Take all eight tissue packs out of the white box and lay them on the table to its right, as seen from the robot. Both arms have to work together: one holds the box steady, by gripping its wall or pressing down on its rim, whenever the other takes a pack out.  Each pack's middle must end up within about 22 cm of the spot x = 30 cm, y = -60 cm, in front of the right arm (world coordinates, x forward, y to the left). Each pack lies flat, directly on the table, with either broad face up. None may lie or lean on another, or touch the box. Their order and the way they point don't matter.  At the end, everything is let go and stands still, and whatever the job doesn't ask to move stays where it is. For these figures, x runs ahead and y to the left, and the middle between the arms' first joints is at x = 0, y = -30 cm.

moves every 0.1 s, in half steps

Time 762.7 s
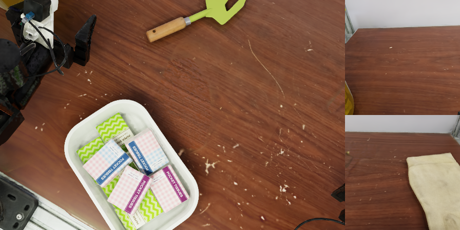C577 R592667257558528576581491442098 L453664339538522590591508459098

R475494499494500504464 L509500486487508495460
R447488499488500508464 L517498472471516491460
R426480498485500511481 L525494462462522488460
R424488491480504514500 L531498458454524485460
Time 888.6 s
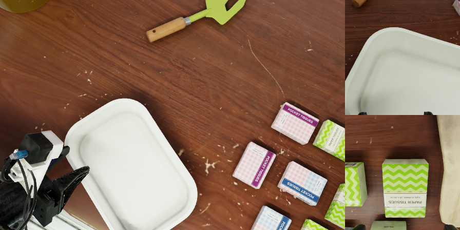C577 R595667264505599508588499452062 L461660269564555554571483432045

R497484497 L525436501499494474500
R499488497 L526436499497494473500
R501490498 L526436499497494473500
R500490500 L523444500499494474500
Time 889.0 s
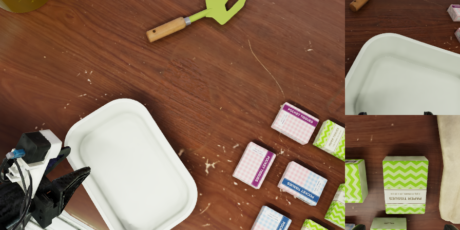C577 R595667264505600508588499452062 L462657268566554553571480432045

R500490500 L516460504501494481500
R502492501 L509478505502496488500
R502494501 L505488504502498494500
L501494503
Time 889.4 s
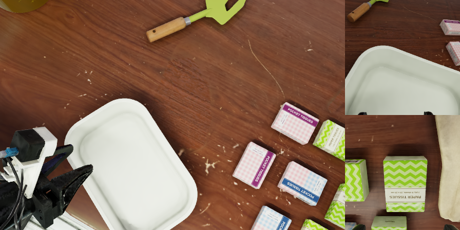C577 R595666264505599509588499452062 L464652269569548554570474434045

hold
hold
hold
hold
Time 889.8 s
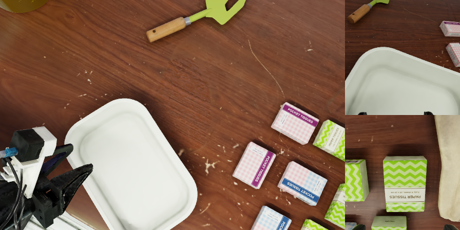C577 R595665264505599509588499452062 L464652269569548555571474434045

hold
hold
hold
hold
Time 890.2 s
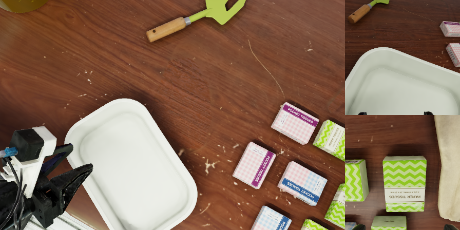C577 R595665264505599509588499452062 L464652269569548555571474434045

hold
hold
hold
hold
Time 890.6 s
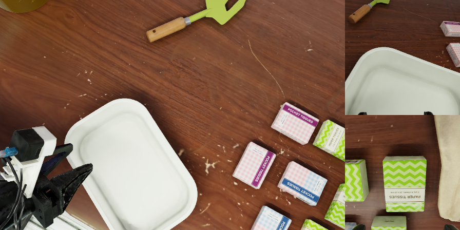C577 R595665264505599509588499452062 L464652269569548555571474434045

hold
hold
hold
hold
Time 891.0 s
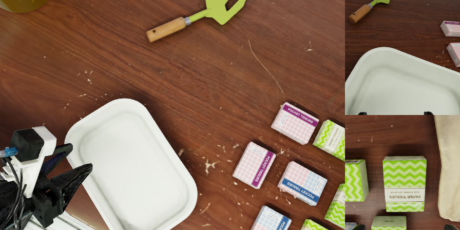C577 R595665264505599509588499452062 L464652269569548555571474434045

done
